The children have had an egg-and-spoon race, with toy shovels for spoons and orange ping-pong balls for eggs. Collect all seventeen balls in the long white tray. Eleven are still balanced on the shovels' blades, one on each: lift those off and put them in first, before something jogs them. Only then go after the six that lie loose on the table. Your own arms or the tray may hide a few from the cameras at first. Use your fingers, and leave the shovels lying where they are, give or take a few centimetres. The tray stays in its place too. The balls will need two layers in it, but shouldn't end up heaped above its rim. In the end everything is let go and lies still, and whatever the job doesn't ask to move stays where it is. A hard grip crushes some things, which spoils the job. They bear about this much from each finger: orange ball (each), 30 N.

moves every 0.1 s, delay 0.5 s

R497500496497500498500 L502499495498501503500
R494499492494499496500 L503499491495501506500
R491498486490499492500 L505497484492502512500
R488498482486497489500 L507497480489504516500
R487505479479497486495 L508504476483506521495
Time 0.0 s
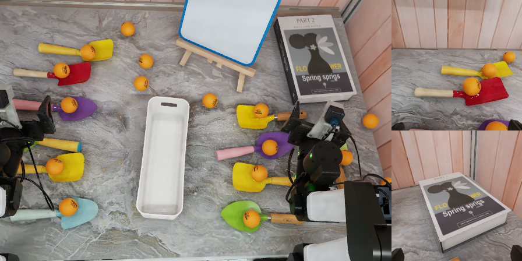C566 R592687344529513595596501471093 L423688345503518598600494498093

R488513477473496484495 L507512474478506524495
R487517477469495482494 L507515474474508527493
R488517478466493480500 L506513474473510530495
R487517475463490478494 L505513472470514532493
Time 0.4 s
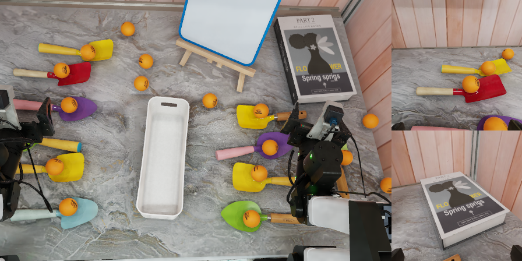C566 R590684342528515595596497472093 L424685343503520598600500497093

R487517472461488476495 L505514468468517534495
R486516468459483475493 L506514466467520534493
R486516466458480475500 L506513463466523533495
R487514464458477476494 L505512461466526531493
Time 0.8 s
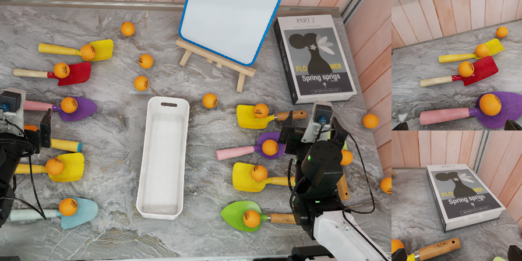C566 R585682336525530592596477482087 L427683335504538593597522486085

R484512463459474478500 L505511460466528530495
R483513462459470480494 L506512459466531528493
R482512461460467482495 L507511457466533525500
R481511461461465485493 L506510456467534522494
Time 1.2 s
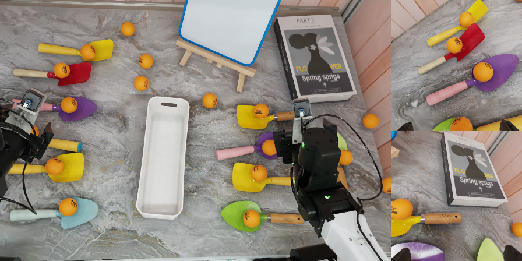C566 R580683331521554582589455507079 L430683329504563578582542461076

R479509461463463487495 L506508455468535520500
R477509459464461491494 L507512456469535516494
R477509458465460493500 L507515457471534513500
R476512458468460497494 L505521467475529509500
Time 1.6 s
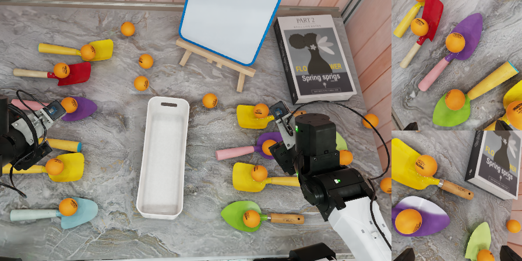C566 R575683324517574565574447541073 L433683322504582557559545433069

R476514460470461499500 L504523477479525506500
R480520468475467501500 L503519487486517503500
R484522478480472502500 L504514493492511501500
R489520487487481503500 L504506495496506499500
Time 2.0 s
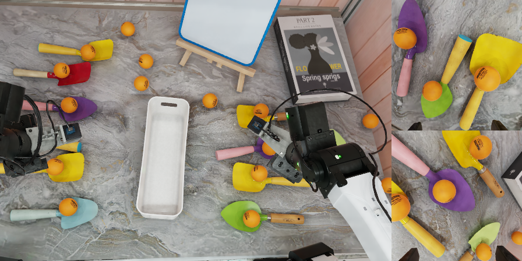C566 R570685316509590542548459578065 L435686313502595530526529408061

R493517491492488503500 L504503495497504499500
R496511492495493502500 L504503494497503499500
R497506493496496502500 L504503493497502499500
R497503494497497501500 L504503493497502499500
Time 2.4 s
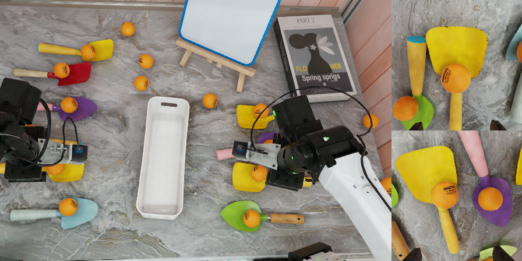C566 R563691308501599516514484598061 L436694307500599510503510401060

R498503493496498501500 L503503493496502499500
R498503493496498501500 L503503492496502499500
R499503493496499501500 L503503492496502499500
R499503493496498501500 L503503493496502499500
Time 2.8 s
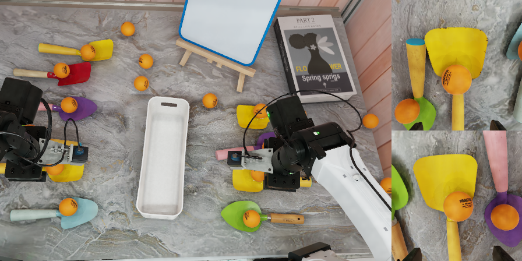C566 R562694307499599511506489599061 L436694308500599511501511401060

R499503492496498501500 L503503493497501499500
R499503492496498501500 L503503493496501499500
R499503492496499501500 L503503492496501499500
R499503492496499501500 L503503492496501499500
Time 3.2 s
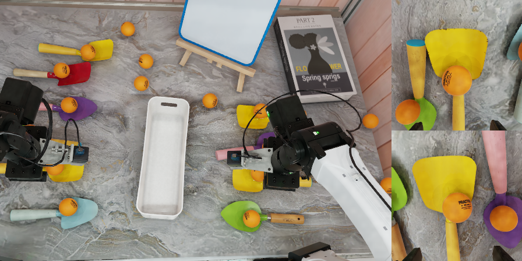C566 R562695307499599512505489599061 L436694308500599511501511401060

R499503492496499501500 L503503492496502499500
R499503492496499501500 L502503492496502499500
R499503492496499501500 L502503492496501499500
R499503492497499500500 L503503492496501499500
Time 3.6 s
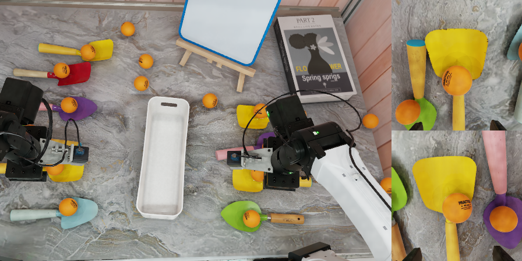C566 R562695307499599512505488599061 L436694308500599511501511401060

R499502494497499500500 L503502492496501499500
R500501495 L503503492496501499500
R501500497 L503503492496501499500
R501500497 L503503492496501499500
R501500497 L503503492496501499500
R500500497 L503503492496501499500
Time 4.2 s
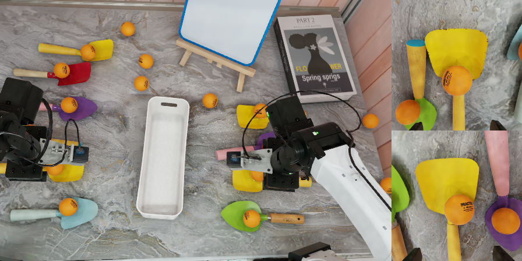C566 R561695307498599511505489599061 L436694308500599511501511401060

R500500497 L502502493496501499500
R500500497 L501502493497501499500
R501499497 L501501495
R501499498 L501501496
R501499498 L500500496
R500499498 L500500496
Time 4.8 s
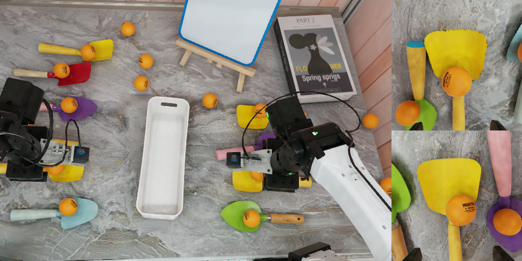C566 R561695306498599510504490599061 L437694308500599511500511401060

R500499498 L500500496
R498511501 L501511498
R496524503 L502523500
R494534506 L503532503
R492536511 L505534510
R492528514504500501500 L505526514504500499500
R493521515505501502500 L505520516505500498500
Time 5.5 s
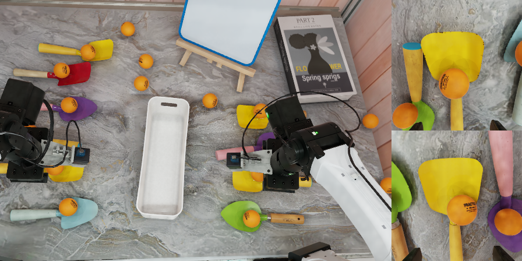C566 R561696306498600509504491599061 L437695307501600509500509400060

R495513513505501502495 L504512514505500498495
R495508511504501501495 L503508512504500499495
R496504508503501501493 L502504508503500499493
R497502505502501501493 L501502506502500499493
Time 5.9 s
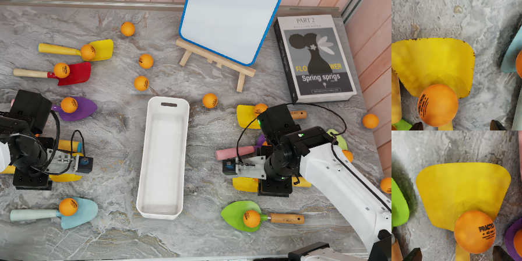C566 R561706305499600504503496600061 L437705305500600504500504400060

R498501503502501501493 L501501504501500499493
R499500501501501500493 L501501503501500499493
R499500501501501500493 L501501503501500500493
R499499501501501500493 L501500503501500500493
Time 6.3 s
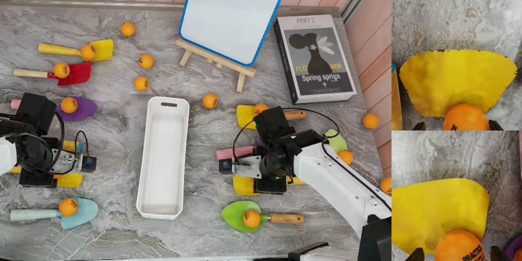C566 R560711307499600507503493600056 L437709307500600507499507400055

R499491499501501500493 L500489500501500500493
R500482497501501500493 L500477497501500500494
R501466495 L510458498
R501452493 L520441501503500498500
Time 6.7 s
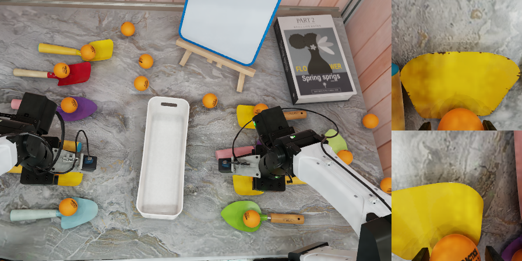C566 R560711308498600508503492600045 L438709308501600508499508400043

R501451493 L539438509503500497500
R502458489 L551446510501499497507
R503472487497501499500 L561460513499498497500
R503480488497501499500 L565472516497496497500
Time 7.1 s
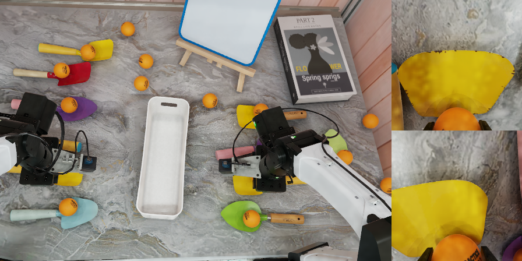C566 R560710307498600507503493600039 L438708307501600507499507400039

R502486492 L565478520498495497500
R500489495 L567478523499495497500
R499490499 L568478525500495496500
R499491501 L569480526501495496500
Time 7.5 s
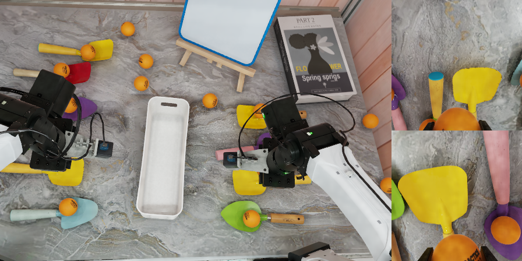C566 R560697307497599511503489599039 L452689313505599513493513401039

R498491502 L563488524500496497500
R498491502503501501500 L558495523500496498500
R498491502 L541509517499496499500
R498491502503501501500 L526519513499496500500
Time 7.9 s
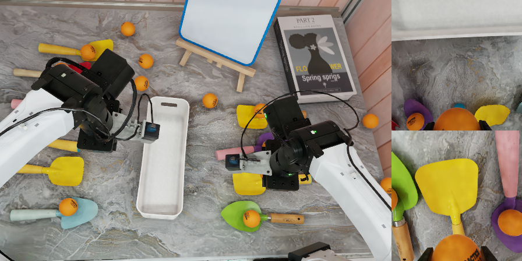C566 R561695305498600507503493600039 L475682321508599512491513401039

R498491502 L510520507499496501500
R498491502 L506515508501497499500
R498492502 L506508508502497498500
R499496501 L505504507502498498500
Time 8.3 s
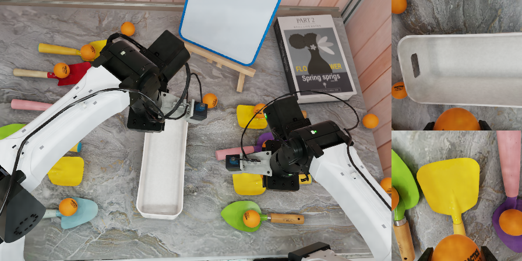C566 R561695304499600506503494600039 L498679330512598514492515402039

L505500507502498498500
L504500507502498498500
L504500506502498499500
L504500506502498499500
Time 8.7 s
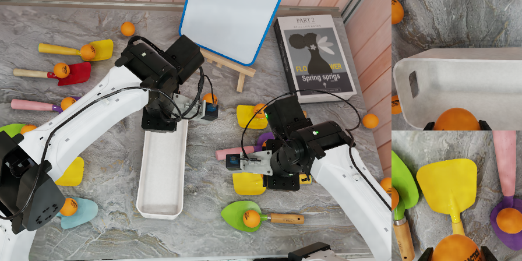C566 R560693305498600509503491600039 L501686331510599511493512401039

L504500506
L503500506
L503500506
L503500506
L503500506
L503500506
L503500506
L503499505
L502498504
L502497504
L501497504
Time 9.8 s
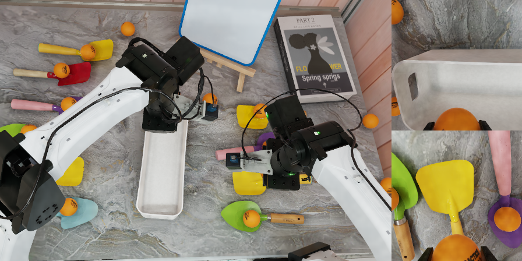C566 R560692305498600509504491600039 L502686332510599512494513401039

L501497503
L501497503
L501497503
L501497503
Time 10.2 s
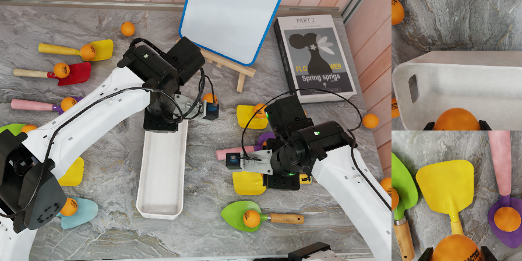C566 R560692305498600509504491600039 L502687332511599512495513401039

L501497503
L501497503
L501497503
L501497503
L500497502
L500499502
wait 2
L501510505
L503521508
L505534511
L504544511
L503544509
L503538508
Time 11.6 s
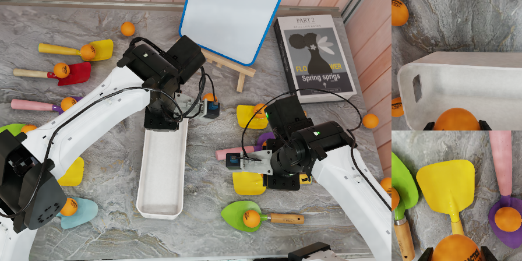C566 R560693305498600509504491600039 L503686333511598513495514401039

L502526507
L501517506
L499512504501500499514
L498511502500500500511
